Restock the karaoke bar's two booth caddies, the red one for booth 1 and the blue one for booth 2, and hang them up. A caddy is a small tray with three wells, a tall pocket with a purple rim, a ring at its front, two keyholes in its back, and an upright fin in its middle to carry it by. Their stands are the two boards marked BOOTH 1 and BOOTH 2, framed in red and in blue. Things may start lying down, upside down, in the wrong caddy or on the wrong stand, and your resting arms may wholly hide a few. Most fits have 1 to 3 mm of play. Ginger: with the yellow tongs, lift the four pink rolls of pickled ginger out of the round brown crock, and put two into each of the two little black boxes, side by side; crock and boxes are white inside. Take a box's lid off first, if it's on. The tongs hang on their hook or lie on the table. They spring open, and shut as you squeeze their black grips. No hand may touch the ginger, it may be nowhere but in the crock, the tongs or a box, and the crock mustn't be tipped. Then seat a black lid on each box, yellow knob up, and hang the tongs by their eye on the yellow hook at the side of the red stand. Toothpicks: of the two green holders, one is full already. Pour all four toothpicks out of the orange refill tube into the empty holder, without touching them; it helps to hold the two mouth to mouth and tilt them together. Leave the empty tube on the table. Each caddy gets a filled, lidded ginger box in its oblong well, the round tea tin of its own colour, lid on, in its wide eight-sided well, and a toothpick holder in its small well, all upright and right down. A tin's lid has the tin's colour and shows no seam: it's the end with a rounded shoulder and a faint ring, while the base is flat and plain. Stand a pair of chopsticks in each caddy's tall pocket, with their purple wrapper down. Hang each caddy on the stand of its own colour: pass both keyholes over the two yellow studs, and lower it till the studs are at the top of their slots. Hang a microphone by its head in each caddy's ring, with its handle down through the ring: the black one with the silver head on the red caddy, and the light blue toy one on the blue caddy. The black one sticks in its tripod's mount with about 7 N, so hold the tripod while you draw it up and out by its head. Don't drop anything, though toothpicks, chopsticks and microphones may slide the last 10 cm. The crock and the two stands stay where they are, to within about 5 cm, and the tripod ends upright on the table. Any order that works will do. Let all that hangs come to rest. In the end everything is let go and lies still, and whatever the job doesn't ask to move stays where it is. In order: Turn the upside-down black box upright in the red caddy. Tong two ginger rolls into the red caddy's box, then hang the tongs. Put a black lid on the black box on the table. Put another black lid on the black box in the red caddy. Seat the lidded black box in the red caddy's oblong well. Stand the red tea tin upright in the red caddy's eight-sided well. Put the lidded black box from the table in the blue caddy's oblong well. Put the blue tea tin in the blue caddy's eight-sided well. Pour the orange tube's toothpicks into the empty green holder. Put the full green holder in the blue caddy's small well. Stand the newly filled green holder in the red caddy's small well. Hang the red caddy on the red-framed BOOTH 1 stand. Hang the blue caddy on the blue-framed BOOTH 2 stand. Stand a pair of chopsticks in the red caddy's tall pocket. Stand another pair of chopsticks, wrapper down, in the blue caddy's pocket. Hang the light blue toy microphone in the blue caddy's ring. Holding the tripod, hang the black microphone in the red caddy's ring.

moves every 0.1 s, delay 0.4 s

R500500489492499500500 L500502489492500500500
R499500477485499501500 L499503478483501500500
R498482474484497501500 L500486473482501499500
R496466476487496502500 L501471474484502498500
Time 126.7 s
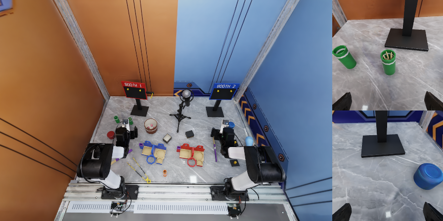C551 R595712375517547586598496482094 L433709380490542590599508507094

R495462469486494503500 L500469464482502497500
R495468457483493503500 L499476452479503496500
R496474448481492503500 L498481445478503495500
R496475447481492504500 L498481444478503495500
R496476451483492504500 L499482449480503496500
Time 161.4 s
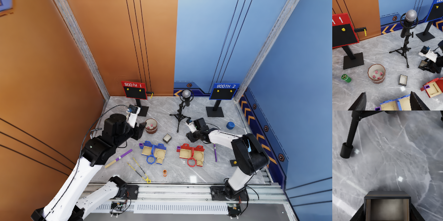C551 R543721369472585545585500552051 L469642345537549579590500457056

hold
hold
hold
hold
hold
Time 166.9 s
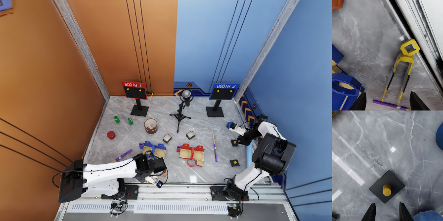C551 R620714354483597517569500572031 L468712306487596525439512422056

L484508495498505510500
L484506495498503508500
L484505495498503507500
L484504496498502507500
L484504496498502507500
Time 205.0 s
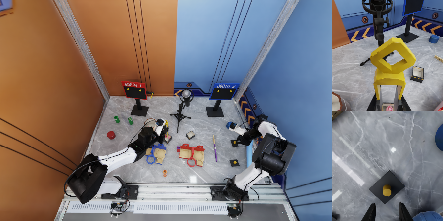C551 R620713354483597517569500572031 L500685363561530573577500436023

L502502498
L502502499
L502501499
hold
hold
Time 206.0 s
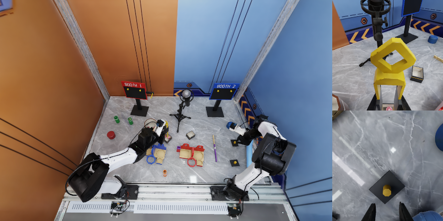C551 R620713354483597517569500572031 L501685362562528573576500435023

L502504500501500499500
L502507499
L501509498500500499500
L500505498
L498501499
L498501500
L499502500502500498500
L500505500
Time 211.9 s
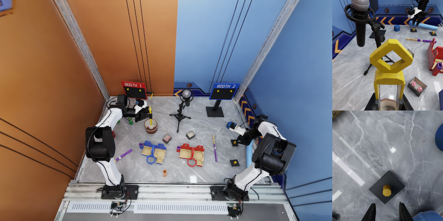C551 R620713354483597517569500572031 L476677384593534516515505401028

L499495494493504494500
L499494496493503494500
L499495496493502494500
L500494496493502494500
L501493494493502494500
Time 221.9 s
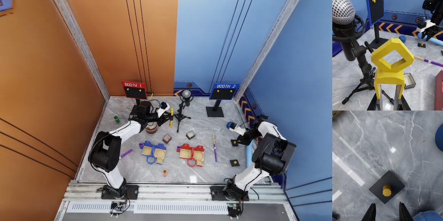C551 R620713354483597517569500572031 L511677379589531532535498406023

L523490502506488496500
L526495499505490496500
L525498500504492497500
L529501499503494497500
L527499502504496497500
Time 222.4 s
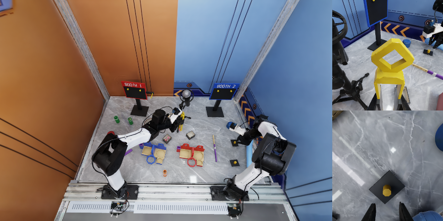C551 R620713354483597517569500572031 L526679373584531545548499412023

L521492506505496496500
L519490508506496495500
L518490508506497495500
L516491508506497495500
L514493508505498495500
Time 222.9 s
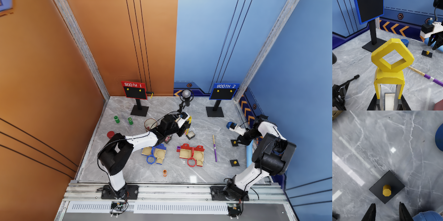C551 R620713354483597517569500572031 L536683368582533547551498414023

L511493508505498495500
L511493509505498495500
L510494508505498496500
L510494507505498496500
L509495507505498496500
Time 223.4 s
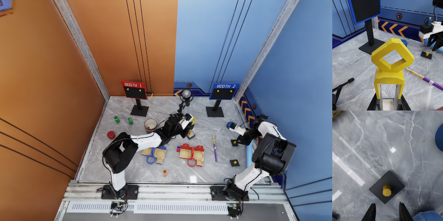C551 R620713354483597517569500572031 L541685367582532548551499414023

L508493508505498496500
L506491508505498496500
L506489508505498496500
L505487508505498496500
L505487508505498496500
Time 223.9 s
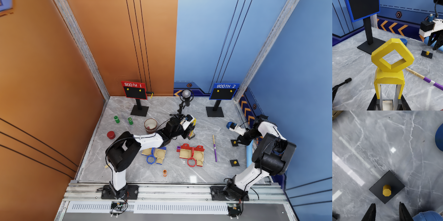C551 R620713354483597517569500572031 L543688367582532547551499414023

L505488508505498496500
L505490507504498496500
L503494504503498497500
L502497502
hold
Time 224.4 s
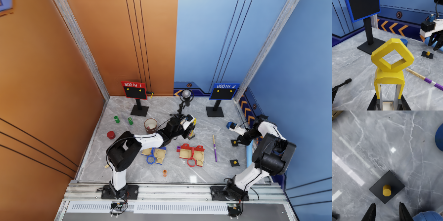C551 R620713354483597517569500572031 L543687368582531548551499414023

hold
hold
L499502499
L499502499
L499502499
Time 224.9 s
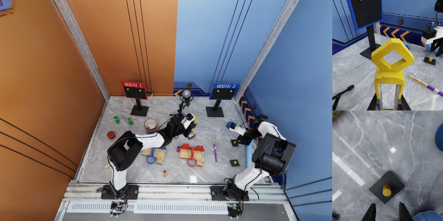C551 R620713354483597517569500572031 L545685370582527551553501415023

L499502499
hold
L499502499
hold
L500504502500501500500
L500506504
L502509505
L503511505
L504509504
L505506503502502499500
L505504503502502498500
L505503503502502498500
L504501502
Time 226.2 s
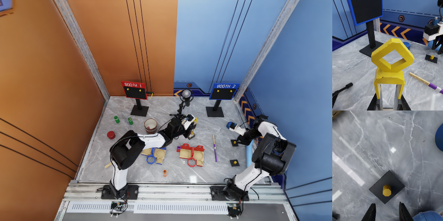C551 R620713354483597517569500572031 L545689370581528551553500415023

L504501501
L504501501
L503503501
L503506501501502500500
L502504501
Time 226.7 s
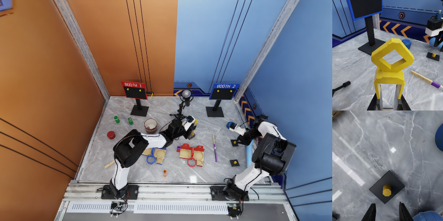C551 R620713354483597517569500572031 L546693371582528550553500415023

L502502500
L502499500
L502498500
L502498500
L502498500
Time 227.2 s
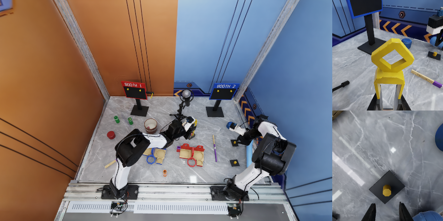C551 R620713354483597517569500572031 L547695371582528550553500415023

L502498500
L501498501
L501498501
L500498502
L500499502
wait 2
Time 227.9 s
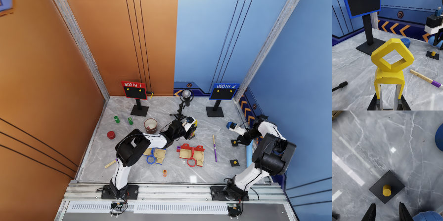C551 R620713354483597517569500572031 L547695371583528549551500414023

hold
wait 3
L499500500500500500514
hold
L499500500500500500496
L500501499499500500488
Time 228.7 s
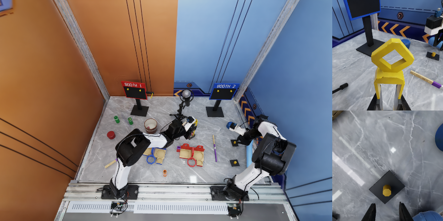C551 R620713354483597517569500572031 L547694371583527549551500414023

L500502499499500501493
hold
hold
hold
hold
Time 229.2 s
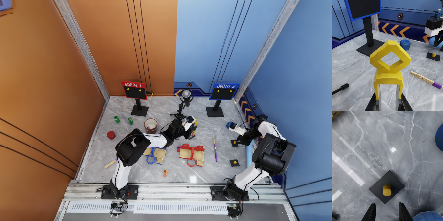C551 R620713354483597517569500572031 L547694371583526549551501414026

hold
hold
hold
hold
hold
L500498500
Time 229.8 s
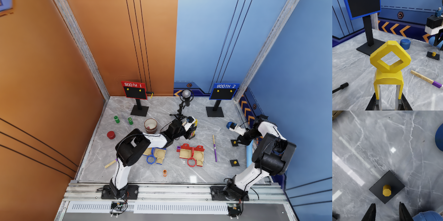C551 R620713354483597517569500572031 L547695371583527549551500414026

L500498500
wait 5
L499494499500500500500
L498490499499499501500
L497483499
L496476500
L496471499500500500500
L497471497
L494474493498505503500
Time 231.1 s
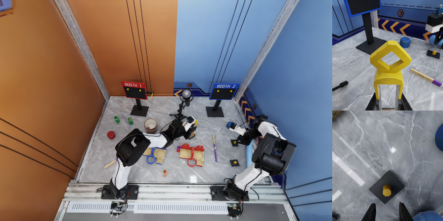C551 R620713354483597517569500572031 L547695371582529549551500414026

L492477489496510506500
L477474491496513507500
L463470495496515507500
L453476498497514506487
L454482498497513506487
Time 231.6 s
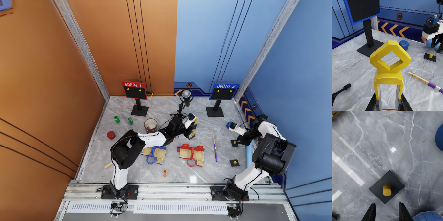C551 R620713354483597517569500572031 L546688370582531547550500413026

L457490494497513506492
L474497489497512505494
L473497490497511504494
L469495492498511503494
L461492494498512503504
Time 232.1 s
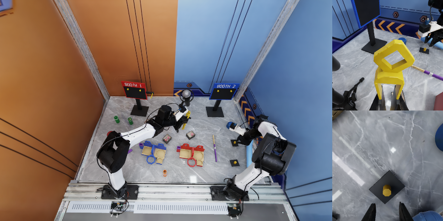C551 R620713354483597517569500572031 L531677374585538537540500408019

L469490496500509502500
L470491493500510502500
L469494490499511503500
L462495491498512503500
L469495493498509502500
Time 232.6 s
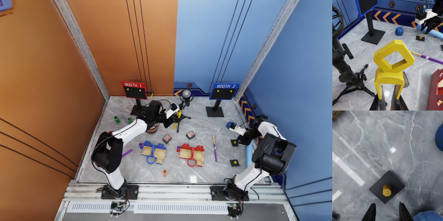C551 R620713354483597517569500572031 L517678376585545529533499406019

L469497493498509502500
L469500493497510503500
L466500496497510503500
L460504502496508503500
L461511500494508503500
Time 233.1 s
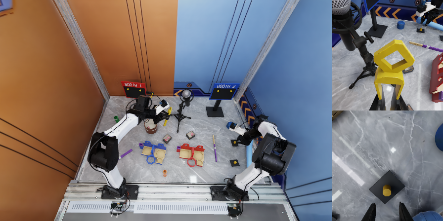C551 R620713354483597517569500572031 L503675379584548524527501404019

L475514494493508502500
L479512492493508501514
L482510491494508500507
L487507492495507499500
L486507493494505499500
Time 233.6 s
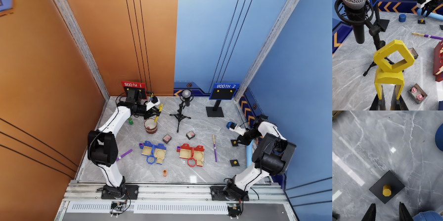C551 R620713354483597517569500572031 L488673384582552522523505403019

L488507493494505499500
L490506493494505498500
L491507493494504498500
L493507493493504497500
L494506493494504497500
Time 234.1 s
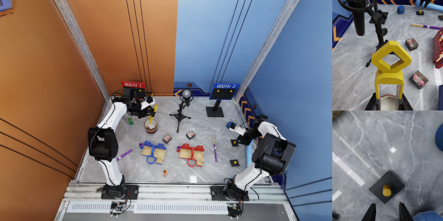C551 R620713354483597517569500572031 L481674385581556518518506402027

L495505495494503497500
L494505495494502496500
L495504496494502496500
L497504495494502496500
L500504494494502496500
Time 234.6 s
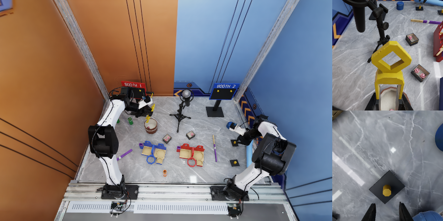C551 R620713354483597517569500572031 L476675387580558516515507401027

L502504492493502496500
L502504492493501495500
L502504492494501495500
L502504492494501495500
L502505493494501496500
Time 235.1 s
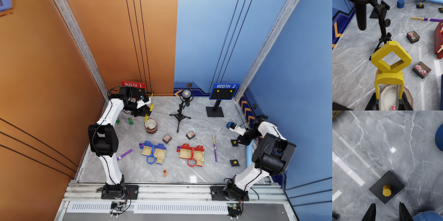C551 R620713354483597517569500572031 L474675388580558516515508401027

L501506494494501497500
L501506496496501499500
L500503497
hold
hold
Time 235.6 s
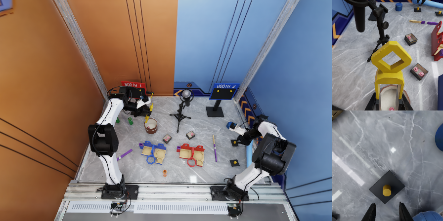C551 R620713354483597517569500572031 L475675387582556514514504401027

hold
hold
L499494500503501492500
L497489500505502484500
L493489500506501480500
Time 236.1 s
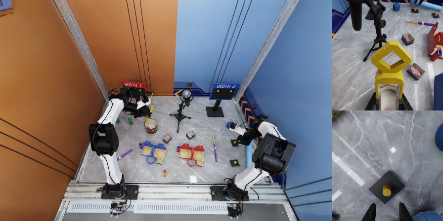C551 R620713354483597517569500572031 L475677386582556512513501401027

L490487500508501479500
L491488500508501482500
L493487500508501484500
L495488501507501488500
L497490501505501491500
L498494502505501494500
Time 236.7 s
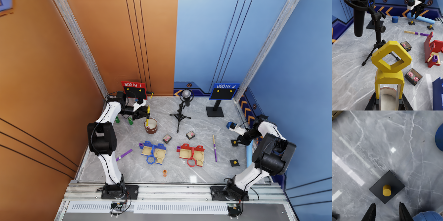C551 R620713354483597517569500572031 L471678385591540512514497401027

L499500502504500496500
L500505502503500498500
L500507502
L500505503
L500506503
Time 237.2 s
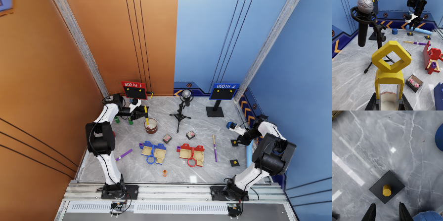C551 R620713354483597517569500572031 L469676385595528513514500401027

L500508502
L500509502
L499510503
L498510503
L497512504
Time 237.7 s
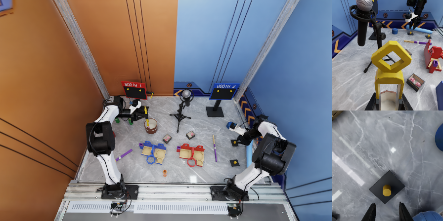C551 R620713354483597517569500572031 L469679384595527514514501401027

L497513503
L497511503
L498509502
L498509502
L498509502
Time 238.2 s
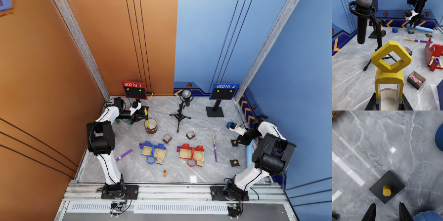C551 R620713354483597517569500572031 L468682385595527514514501401027

L498511502
L498511502499500499500
L498509502
L499506502
L499503502
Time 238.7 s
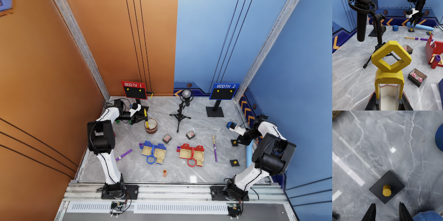C551 R620713354483597517569500572031 L468686385595527514514501401027

hold
hold
L500501502
hold
hold
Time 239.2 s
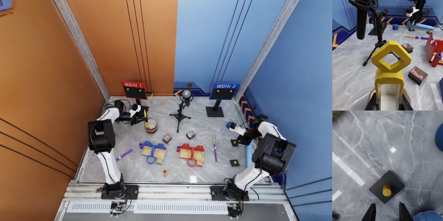C551 R620713354483597517569500572031 L467688385595527514514500401027

hold
hold
hold
L502502501501500501500
L504505502502501501500
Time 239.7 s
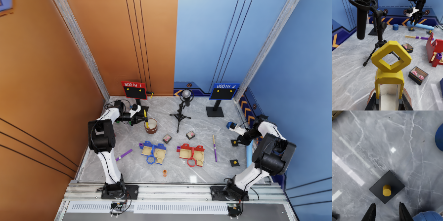C551 R620713354483597517569500572031 L467688385596526514514500401027

L504508501
L503511500
L503512498
L503513497498500500500
L503513496
L502510497
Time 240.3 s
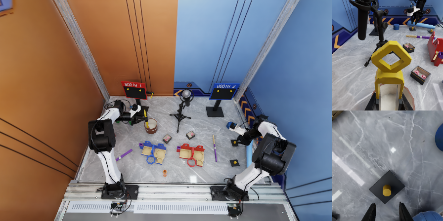C551 R620713354483597517569500572031 L467689386595526514514503401027

L502507498
L502504498
L503503498
L503503498
L503503498497500500492
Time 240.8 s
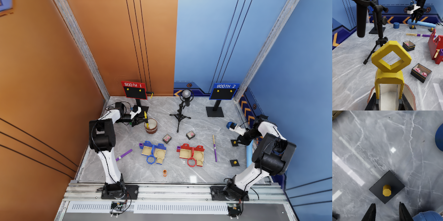C551 R620713354483597517569500572031 L467692386596526514514503401027

L502503498497500500492
L502503498498500501495
L502502498
L502502498
L502502498499501501506
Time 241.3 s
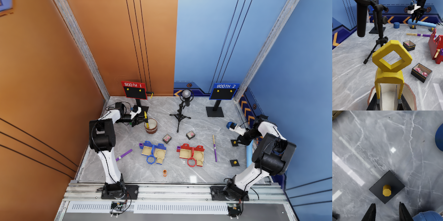C551 R620713354483597517569500572031 L467693386596526515515502401024

L501502498
L501502499
hold
hold
hold
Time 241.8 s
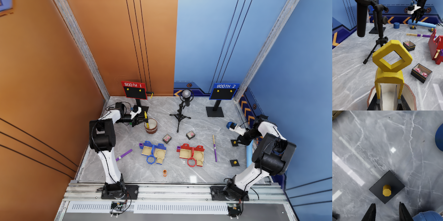C551 R620713354483597517569500572031 L467693386596526514514502401023

L498501501
L498501501
L498501501
L498501501
L498501501
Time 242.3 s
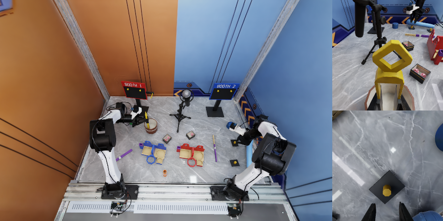C551 R620713354483597517569500572031 L468693385596526513513501401023

L498501501
L498501501
hold
L501491499499499500500
L502481498497499500500
L503471497
L502462496
L503452497
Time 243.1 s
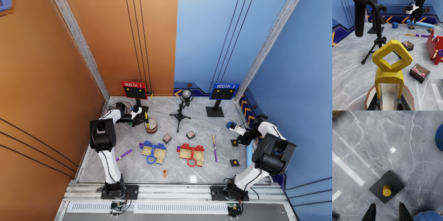C551 R620713354483597517569500572030 L468693385596526513513500401023

L503445497505501498500
L503443502506500498500
L502444504505499497500
L509439511508493498500
L516432518512488498500
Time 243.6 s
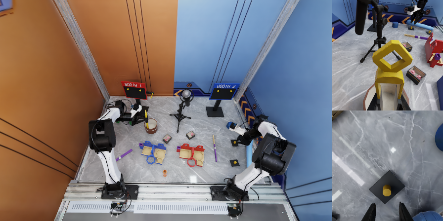C551 R620713354483597517569500572030 L468688385595529513515494401023

L530440510513487498500
L538451503513488496500
L540466498510489496500
L539475499509490496500
L538476500510490496500
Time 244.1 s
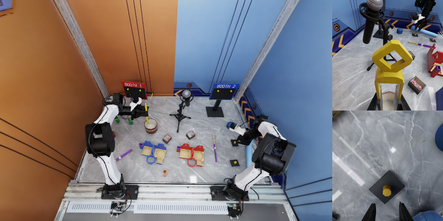C551 R620713354483597517569500572030 L470674388593531520522495403023

L539476497511491495500
L528473499512493495500
L528471499512493495500
L530472498512492495500
L536475494512492495500
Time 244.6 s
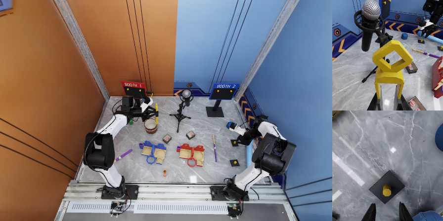C551 R620713354483597517569500572030 L488673384590532529532495405023

L529473495512494495500
L528472497513494494500
L528471499513492494500
L536474496512492493500
L529472496512495493500
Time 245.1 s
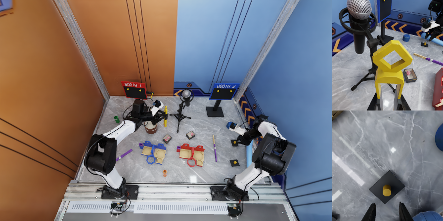C551 R620713354483597517569500572030 L502676380588533534538494408023

L528474497511495493500
L527479499510494493500
L535485495509494493500
L530485495508496493500
L529487496507496493500
